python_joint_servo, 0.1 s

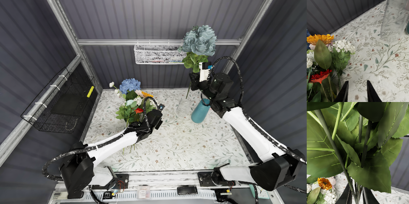R joints 15 81 77 2 -3 -1, 455 -169 404, 94 33 -5, 33 -95 0, 17. L joints -48 85 58 -12 -22 1, 331 35 176, 77 -27 -58, -49 -84 -25, 29. Camera -51 59 790, 63 -1 -78, -2 -100 0
right.servo_j([0.269, 1.421, 1.341, 0.030, -0.056, -0.022])
right.gripper.move(0.017)
left.servo_j([-0.829, 1.488, 1.016, -0.208, -0.388, 0.011])
left.gripper.move(0.029)

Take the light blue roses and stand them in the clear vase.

right.servo_j([0.258, 1.419, 1.327, 0.103, -0.023, -0.031])
right.gripper.move(0.000)
left.servo_j([-0.854, 1.627, 1.157, -0.424, -0.574, -0.096])
left.gripper.move(0.030)
